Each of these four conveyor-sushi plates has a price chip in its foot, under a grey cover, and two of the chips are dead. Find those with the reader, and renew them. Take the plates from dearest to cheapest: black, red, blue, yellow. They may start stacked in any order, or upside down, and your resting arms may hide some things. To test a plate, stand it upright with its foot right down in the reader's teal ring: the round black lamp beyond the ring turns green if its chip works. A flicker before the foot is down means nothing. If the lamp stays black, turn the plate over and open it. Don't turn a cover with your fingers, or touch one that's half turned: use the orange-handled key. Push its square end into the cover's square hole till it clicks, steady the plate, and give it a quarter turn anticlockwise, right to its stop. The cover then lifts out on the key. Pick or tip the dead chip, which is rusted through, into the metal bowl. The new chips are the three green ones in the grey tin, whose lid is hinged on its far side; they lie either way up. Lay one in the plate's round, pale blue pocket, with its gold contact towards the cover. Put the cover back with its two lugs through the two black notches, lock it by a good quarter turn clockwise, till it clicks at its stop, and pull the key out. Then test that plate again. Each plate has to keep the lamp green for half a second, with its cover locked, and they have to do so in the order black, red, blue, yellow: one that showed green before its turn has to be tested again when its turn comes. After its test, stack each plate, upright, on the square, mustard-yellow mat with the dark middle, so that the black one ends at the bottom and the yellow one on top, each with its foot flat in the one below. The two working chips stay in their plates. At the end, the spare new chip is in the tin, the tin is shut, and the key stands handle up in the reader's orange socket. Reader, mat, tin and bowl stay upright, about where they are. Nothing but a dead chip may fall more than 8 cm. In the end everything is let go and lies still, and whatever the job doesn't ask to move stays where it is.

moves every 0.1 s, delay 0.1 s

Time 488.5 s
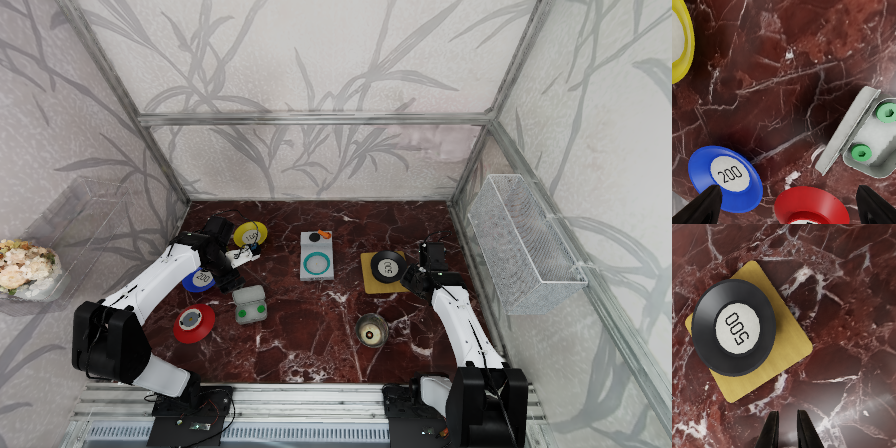C551 R556702352500588547582527450014 L412703355498598519555517418089

L474503468492511500500
L466505464491511499500
L476503471493509499500
L479504470492511498500
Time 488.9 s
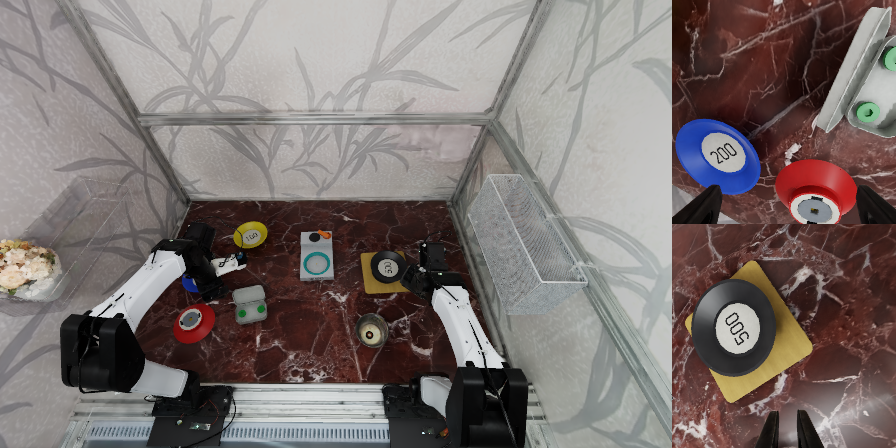C551 R556702352500588547582527450014 L402705349498599515550514415089

L478505468492512498500
L471508463491512498500
L479504468492510498500
L483503470493511498500
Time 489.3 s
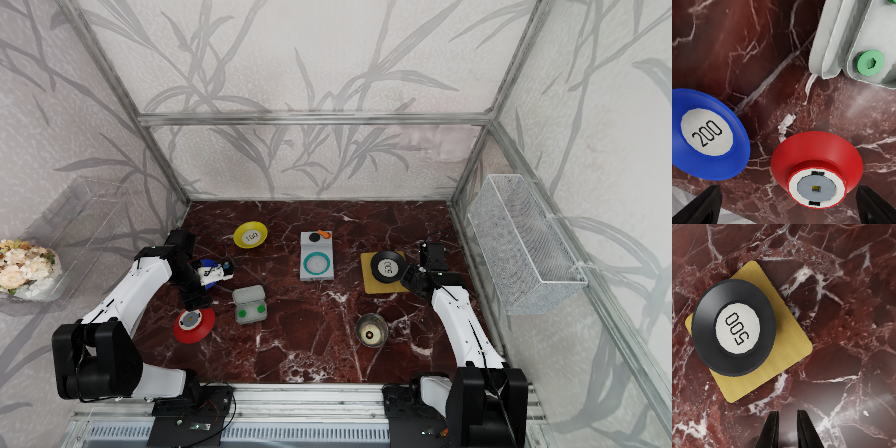C551 R556702352500588547582527450014 L392708342498600508544508410089

L485503472493511497500
L483505470493509497500
L486504472493509497500
L491502475494509497500
